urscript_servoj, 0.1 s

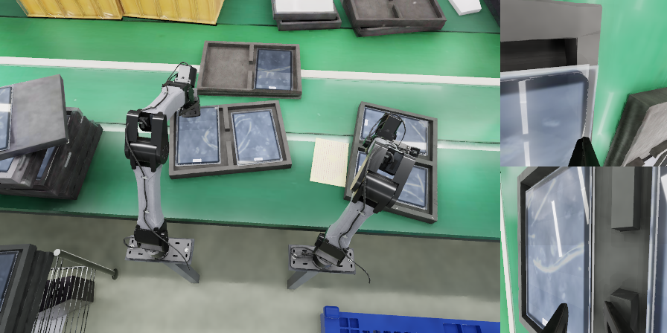R joints -26 108 63 0 15 78, 413 -506 60, 49 -53 -70, -75 16 -64, 34. L joints -5 127 102 -37 -3 -104, 540 221 56, 47 1 -88, 87 16 46, 0. Camera -195 -30 963, 47 2 -88, 6 -100 1
servoj([-0.4519, 1.8769, 1.0926, -0.0084, 0.2676, 1.3617]) # right
rq_move(162) # right
servoj([-0.0928, 2.2201, 1.7852, -0.6426, -0.0511, -1.8232]) # left
rq_move(255) # left

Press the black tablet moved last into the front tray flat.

servoj([-0.4877, 1.5739, 1.1265, -0.4188, 0.2483, 1.3492]) # right
rq_move(101) # right
servoj([-0.0835, 2.2581, 1.7727, -0.6705, -0.0426, -1.8251]) # left
